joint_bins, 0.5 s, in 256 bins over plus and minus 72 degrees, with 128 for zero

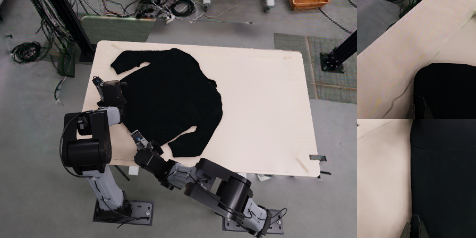R joints 66 124 55 32 20 15, 253 201 16, 61 55 -57, 66 -75 -1, 9. L joints 9 119 56 14 -22 -24, 446 366 15, 54 47 -70, 66 -75 0, 10. Camera 56 45 880, 34 1 -94, 6 -100 1

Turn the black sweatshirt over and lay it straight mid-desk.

115 99 131 93 109 128 0 124 119 145 92 134 115 0
